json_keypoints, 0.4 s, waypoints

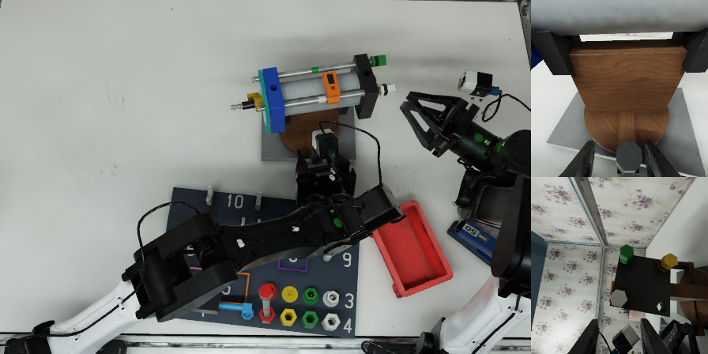R 402 -265 182, 57 82 7, 8 3 -100, 35. L 363 -115 58, 91 19 -35, 20 -98 -2, 42. Camera -23 -23 990, 34 0 -94, 1 -100 1
{"right": {"points": [333.4, -362.9, 174.1, 400.0, -265.6, 209.5, 404.3, -264.1, 154.4]}, "left": {"points": [253.2, -138.2, 100.1, 369.3, -145.3, 57.1, 356.7, -84.2, 58.3]}}

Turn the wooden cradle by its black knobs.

{"right": {"points": [333.6, -363.0, 174.3, 400.1, -265.6, 209.9, 404.5, -264.2, 154.5]}, "left": {"points": [253.3, -142.4, 102.3, 368.0, -150.6, 57.4, 357.4, -93.6, 57.4]}}
